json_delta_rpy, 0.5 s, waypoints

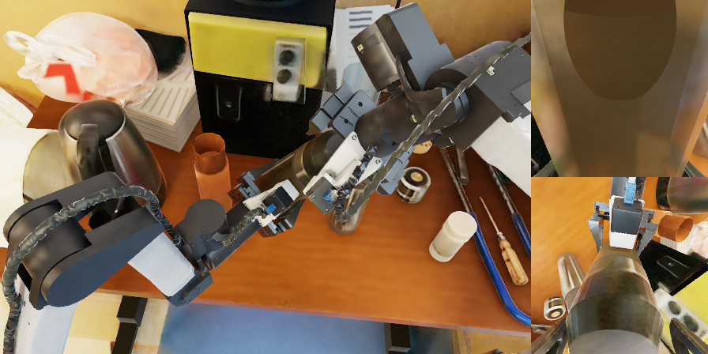R 286 -113 285, 40 33 -86, 49 71 50, 91. L 344 -52 135, 70 -71 6, -59 -62 -51, 77. Camera -84 -3 735, 59 -2 -81, -1 -100 1

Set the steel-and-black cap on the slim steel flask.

{"right": {"position": {"x": 0.7, "y": 5.3, "z": -8.3}, "rotation": {"roll": -0.4, "pitch": 0.0, "yaw": 1.5}, "grip": 0.99}, "left": {"rotation": {"roll": -0.5, "pitch": 0.2, "yaw": -0.2}, "grip": 0.39}}
